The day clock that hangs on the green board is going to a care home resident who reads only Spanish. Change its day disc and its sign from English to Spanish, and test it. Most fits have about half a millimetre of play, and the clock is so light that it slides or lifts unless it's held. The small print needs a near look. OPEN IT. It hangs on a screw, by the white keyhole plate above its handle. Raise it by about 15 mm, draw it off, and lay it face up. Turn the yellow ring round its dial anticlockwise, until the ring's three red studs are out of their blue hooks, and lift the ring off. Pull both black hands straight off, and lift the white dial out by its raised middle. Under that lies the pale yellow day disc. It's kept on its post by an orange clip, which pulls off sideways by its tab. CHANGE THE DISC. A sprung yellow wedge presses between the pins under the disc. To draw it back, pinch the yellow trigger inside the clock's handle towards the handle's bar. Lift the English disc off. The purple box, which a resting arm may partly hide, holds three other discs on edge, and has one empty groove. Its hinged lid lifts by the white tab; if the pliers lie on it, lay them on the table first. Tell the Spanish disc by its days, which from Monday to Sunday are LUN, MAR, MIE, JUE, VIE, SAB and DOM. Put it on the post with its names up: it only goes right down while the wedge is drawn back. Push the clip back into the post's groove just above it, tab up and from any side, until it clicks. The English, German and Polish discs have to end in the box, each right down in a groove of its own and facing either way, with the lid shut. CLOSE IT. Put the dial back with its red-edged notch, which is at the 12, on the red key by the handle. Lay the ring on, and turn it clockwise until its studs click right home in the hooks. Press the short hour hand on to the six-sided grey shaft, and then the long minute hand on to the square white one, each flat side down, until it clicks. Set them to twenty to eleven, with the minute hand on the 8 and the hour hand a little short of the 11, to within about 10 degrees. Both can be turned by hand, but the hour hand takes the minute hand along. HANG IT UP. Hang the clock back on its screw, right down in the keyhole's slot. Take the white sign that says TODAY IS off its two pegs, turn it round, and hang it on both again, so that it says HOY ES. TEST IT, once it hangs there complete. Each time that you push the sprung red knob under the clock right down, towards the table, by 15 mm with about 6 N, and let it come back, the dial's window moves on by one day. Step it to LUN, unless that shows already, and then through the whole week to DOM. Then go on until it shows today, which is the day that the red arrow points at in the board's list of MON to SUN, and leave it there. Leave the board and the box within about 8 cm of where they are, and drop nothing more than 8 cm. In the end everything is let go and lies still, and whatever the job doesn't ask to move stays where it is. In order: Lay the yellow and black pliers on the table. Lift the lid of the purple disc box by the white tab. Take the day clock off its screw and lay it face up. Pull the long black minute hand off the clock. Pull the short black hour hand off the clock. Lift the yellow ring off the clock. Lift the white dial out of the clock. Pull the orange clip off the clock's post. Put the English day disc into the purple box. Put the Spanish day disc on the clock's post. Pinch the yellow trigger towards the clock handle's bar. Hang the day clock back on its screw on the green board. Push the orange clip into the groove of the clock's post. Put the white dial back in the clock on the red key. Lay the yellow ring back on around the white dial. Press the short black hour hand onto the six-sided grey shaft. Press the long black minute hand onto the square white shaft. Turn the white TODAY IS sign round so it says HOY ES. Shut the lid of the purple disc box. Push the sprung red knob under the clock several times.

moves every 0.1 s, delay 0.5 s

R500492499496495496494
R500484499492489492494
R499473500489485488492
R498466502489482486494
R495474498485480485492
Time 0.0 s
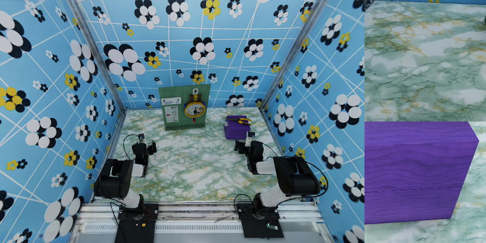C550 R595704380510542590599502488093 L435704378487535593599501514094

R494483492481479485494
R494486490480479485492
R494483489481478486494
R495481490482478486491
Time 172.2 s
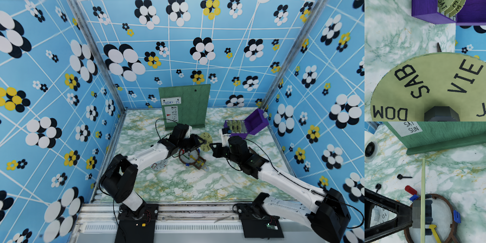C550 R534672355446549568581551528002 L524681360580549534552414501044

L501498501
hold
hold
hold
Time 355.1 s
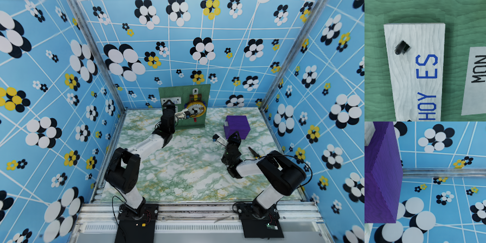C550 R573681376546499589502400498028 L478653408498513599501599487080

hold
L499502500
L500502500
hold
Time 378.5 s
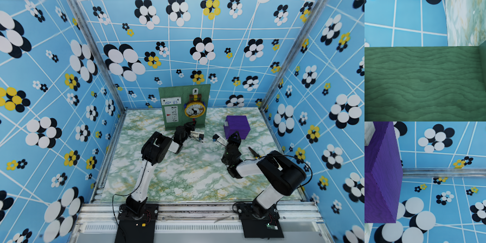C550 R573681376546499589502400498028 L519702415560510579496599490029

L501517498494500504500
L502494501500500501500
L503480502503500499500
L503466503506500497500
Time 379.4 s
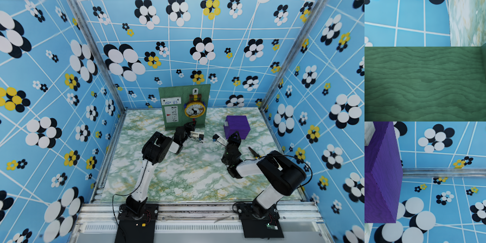C550 R573681376546499589502400498028 L519702415561508579497600492029

L500530498494500504500
L499542496491500506500
L498554493488500507500
L497569491485500509500
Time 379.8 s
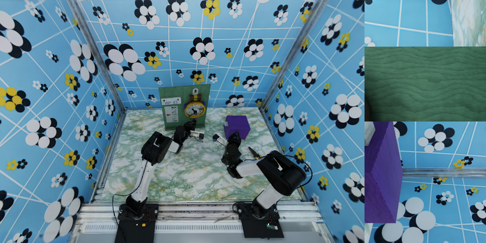C550 R573681376546499589502400498028 L519700415561508579497600492029

L496571490484500510500
L497557493486500508500
L499541496489500507500
L501517498494500504500
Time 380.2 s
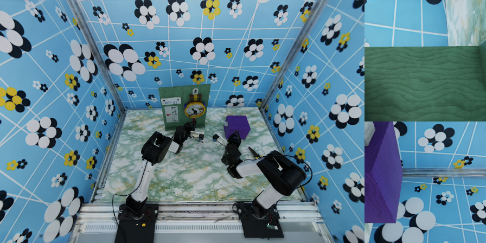C550 R573681376546499589502400498028 L519702415560510579496599490029

L502494501499500501500
L503480502503500499500
L503466503506500497500
L503472502506500498500
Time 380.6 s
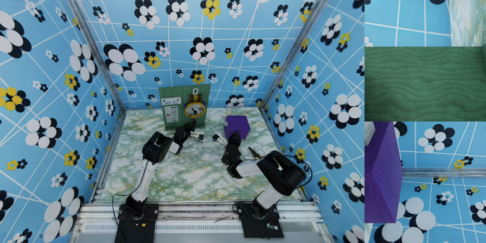C550 R573681376546499589502400498028 L519702415561507579497600493029

L503478502504500498500
L502499501500500501500
L501515500497500503500
L501528498494500504500
L501529498494500504500
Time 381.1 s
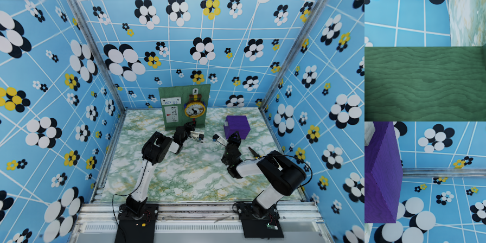C550 R573681376546499589502400498028 L519701415561508579497600493029

L499541496491500505500
L498554493488500507500
L497569491485500509500
L496571491484500510500
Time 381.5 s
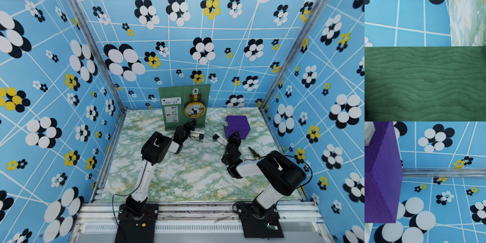C550 R573681376546499589502400498028 L519701415561509579496600491029

L498557493486500508500
L499541496489500507500
L501517498494500504500
L502494501499500501500
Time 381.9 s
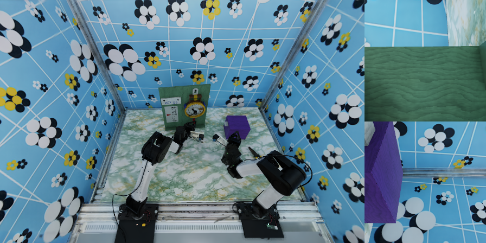C550 R573681376546499589502400498028 L519702415561509579496600491029

L503480502503500499500
L503466503506500497500
L503472502505500498500
L503479502504500498500
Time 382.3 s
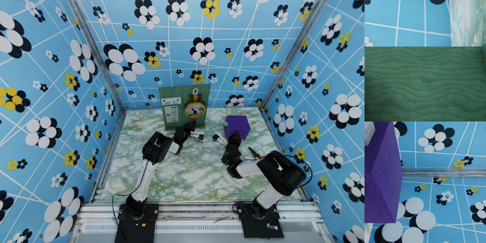C550 R573681376546499589502400498028 L519702415561507579497600493029

L502499501500500501500
L501515499497500502500
L501529498494500504500
L501530498494500504500
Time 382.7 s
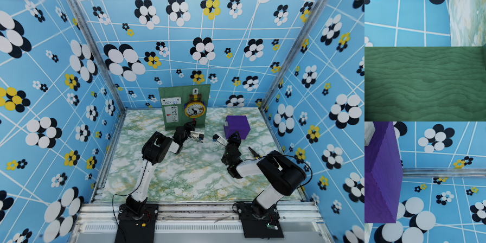C550 R573681376546499589502400498028 L519701415561508579497600493029

L499542496491500506500
L498554494488500507500
L497569491485500509500
L496571490484500510500
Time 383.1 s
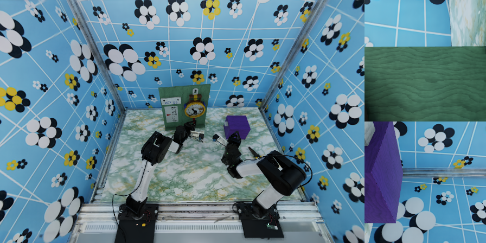C550 R573681376546499589502400498028 L519701415561509579496600491029

L498556493486500508500
L499541496489500507500
L501517498494500504500
L502494501499500501500
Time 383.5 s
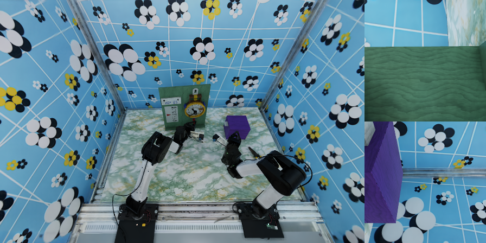C550 R573681376546499589502400498028 L519702415561509579496600491029

L503480502503500499500
L503466503506500497500
L503471502506500497500
L503476502505500498500
L503484502503500499500
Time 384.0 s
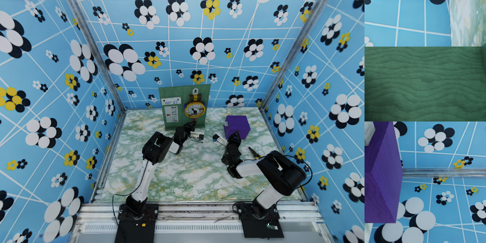C550 R573681376546499589502400498028 L519702415561507579497600493029

L503488502
L502490502502500499500
L502491502
L503491502
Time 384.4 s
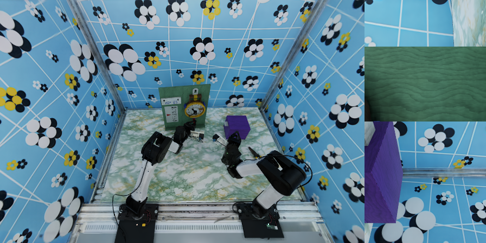C550 R573681376546499589502400498028 L519700415561507579497600493029

L503490502
L503490502
L502490502
L503490502
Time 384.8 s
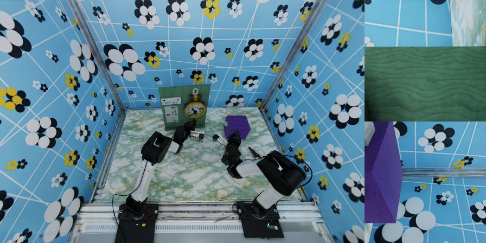C550 R573681376546499589502400498028 L519700415561508579497600492029

L503490502
L502490502
L502490502
L501491502
L501492502
L500493501
L501494501
L500495500
L500496501
L499496500
L500497500
hold
